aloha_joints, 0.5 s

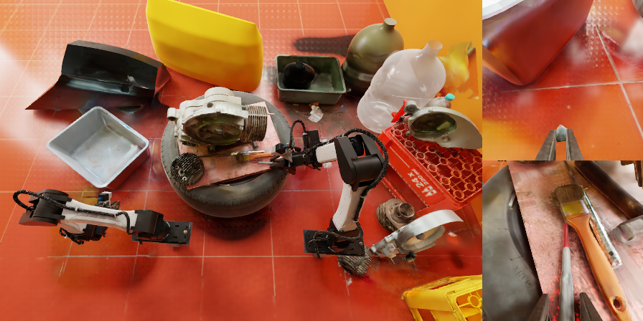R joints 14 113 46 2 -56 -59, 302 -90 235, 3 86 -51, 100 -4 -2, 28. L joints 91 151 55 5 58 91, 139 595 61, 84 0 -54, 0 -100 -1, 10. Camera -177 8 1176, 46 3 -89, 7 -100 0
[1.582, 2.634, 0.961, 0.087, 1.006, 1.595, 0.10, 0.250, 1.973, 0.807, 0.037, -0.976, -1.034, 0.30]

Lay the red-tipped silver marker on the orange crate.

[1.585, 2.287, 0.791, -0.103, 1.024, 1.601, 0.00, 0.249, 1.992, 0.803, 0.053, -0.978, -1.025, 0.00]
